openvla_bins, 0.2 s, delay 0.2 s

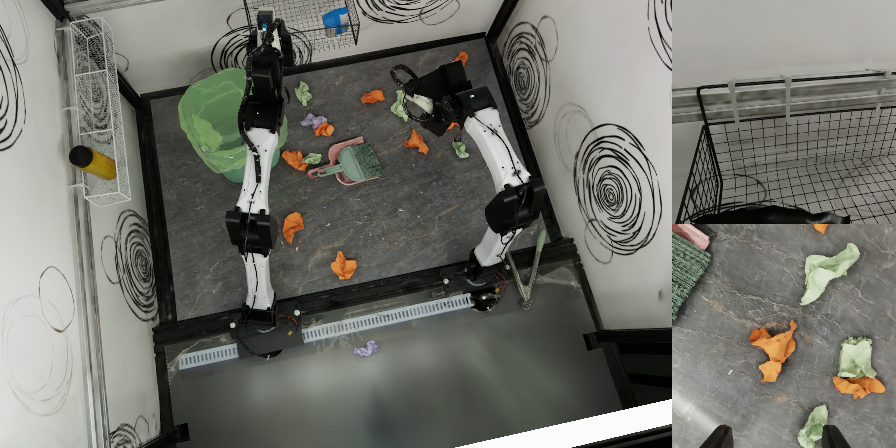R 250 -282 1253, -21 -7 98, 59 -80 6, 43. L -148 -456 1088, -1 -94 35, 100 -1 2, 47. Camera 1350, 1 -25 -97

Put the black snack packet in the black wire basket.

128 128 128 128 128 128 122 128 128 128 128 128 128 172
